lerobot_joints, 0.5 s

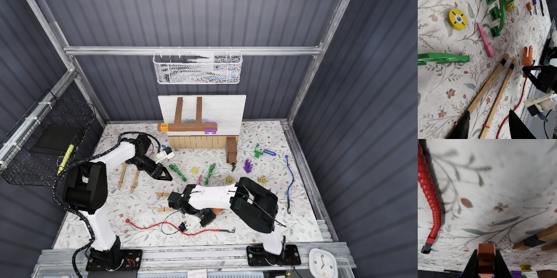R joints 66 111 71 -63 16 -51, 158 -63 28, 16 -32 -93, 87 49 -2, 15. L joints -11 109 77 -61 46 32, 305 122 99, -18 -69 -70, -60 -49 63, 40. Camera -131 -53 891, 64 -2 -77, -2 -100 0
{"right_j1.pos": 66.2, "right_j2.pos": 111.2, "right_j3.pos": 70.8, "right_j4.pos": -63.3, "right_j5.pos": 16.0, "right_j6.pos": -50.9, "right_grip.pos": 17, "left_j1.pos": -11.1, "left_j2.pos": 109.2, "left_j3.pos": 76.9, "left_j4.pos": -61.0, "left_j5.pos": 45.6, "left_j6.pos": 31.7, "left_grip.pos": 44}

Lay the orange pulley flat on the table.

{"right_j1.pos": 66.0, "right_j2.pos": 112.0, "right_j3.pos": 70.4, "right_j4.pos": -60.8, "right_j5.pos": 16.0, "right_j6.pos": -50.7, "right_grip.pos": 0, "left_j1.pos": -11.1, "left_j2.pos": 109.2, "left_j3.pos": 76.9, "left_j4.pos": -61.0, "left_j5.pos": 45.6, "left_j6.pos": 31.7, "left_grip.pos": 45}
